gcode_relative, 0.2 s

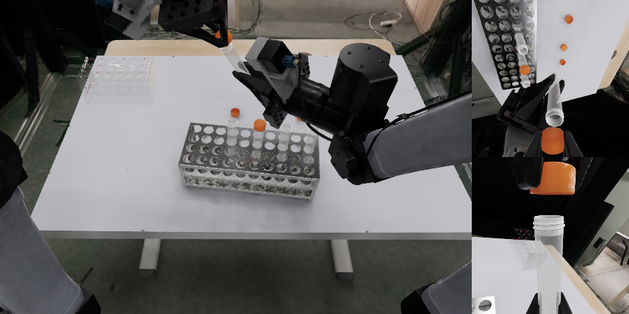R 359 4 206, 57 82 -1, 74 -51 44, 14. L 332 36 292, 26 -36 -90, 96 -2 28, 20. Camera -56 14 549, 59 0 -81, 0 -100 0

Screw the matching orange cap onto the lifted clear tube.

T1 G91 G1 X-1.0 Y-2.3 Z3.6 A0.0 B0.0 C0.0 S0.0
T2 G91 G1 X-0.2 Y0.3 Z0.4 A0.1 B-0.1 C0.0 S7.8
